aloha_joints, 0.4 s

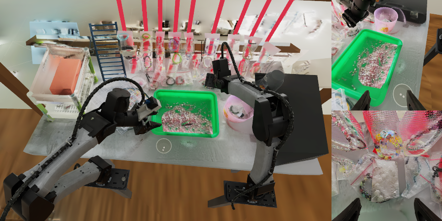R joints 21 121 87 -19 17 19, 520 -163 75, 65 -5 -75, -8 -100 0, 75. L joints -28 51 42 -30 32 22, 200 105 209, 33 -78 -53, -92 -40 2, 51. Camera -125 49 871, 48 3 -87, 10 -99 2
[-0.486, 0.885, 0.734, -0.526, 0.564, 0.390, 0.55, 0.366, 2.104, 1.526, -0.325, 0.292, 0.339, 0.81]

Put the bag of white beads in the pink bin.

[-0.486, 0.885, 0.734, -0.526, 0.564, 0.390, 0.56, 0.379, 2.131, 1.517, -0.294, 0.311, 0.361, 0.82]
